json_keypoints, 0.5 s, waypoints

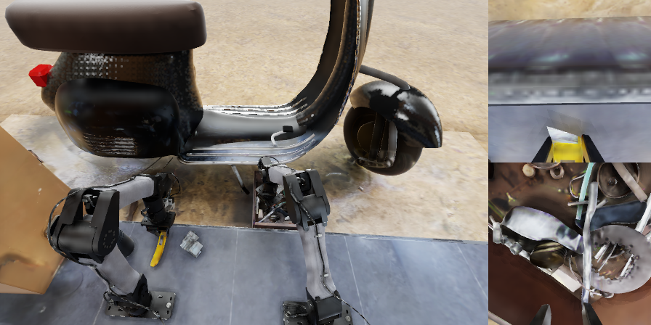R 423 -128 98, 5 1 -100, -72 -69 -5, 28. L 221 265 179, -25 0 -97, -2 -100 0, 24. Camera -87 -55 974, 65 4 -76, 6 -100 0
{"right": {"points": [416.3, -129.2, 217.4, 440.1, -111.3, 98.7, 405.2, -144.7, 96.5]}, "left": {"points": [251.0, 264.8, 294.7, 220.3, 242.9, 178.7, 221.1, 286.9, 178.5]}}

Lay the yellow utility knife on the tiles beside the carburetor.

{"right": {"points": [411.1, -129.9, 210.7, 426.9, -113.8, 90.4, 391.7, -147.1, 91.0]}, "left": {"points": [250.8, 264.8, 294.7, 220.4, 254.9, 178.6, 220.8, 274.9, 178.5]}}
